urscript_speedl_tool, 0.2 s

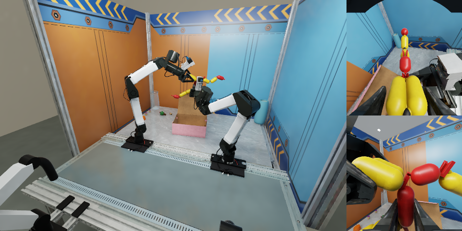R 156 246 1098, -7 -38 92, 99 6 10, 25. L 125 193 1090, 89 44 13, 3 21 -98, 68. Camera 634, 0 39 92, 100 0 0

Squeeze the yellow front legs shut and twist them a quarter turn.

speedl(in_tool([-0.002, 0.002, -0.001, 0.00, 0.01, 0.01]), a=5) # right
rq_move(255) # right
speedl(in_tool([0.000, 0.004, -0.115, -0.01, 0.00, 0.00]), a=5) # left
rq_move(72) # left
